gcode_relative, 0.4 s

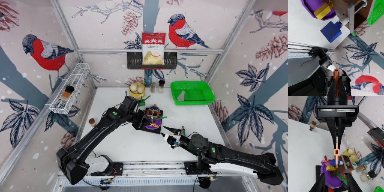R 143 -47 277, 61 77 -16, 69 -42 60, 36. L 194 33 276, 6 -78 -62, 68 -42 60, 3. Camera -127 74 901, 65 -1 -76, -1 -100 1

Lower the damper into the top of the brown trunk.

T1 G91 G1 X0.0 Y0.0 Z0.0 A0.0 B0.0 C0.0 S36.0
T2 G91 G1 X-1.1 Y-18.0 Z6.6 A11.6 B-10.2 C-7.6 S0.0
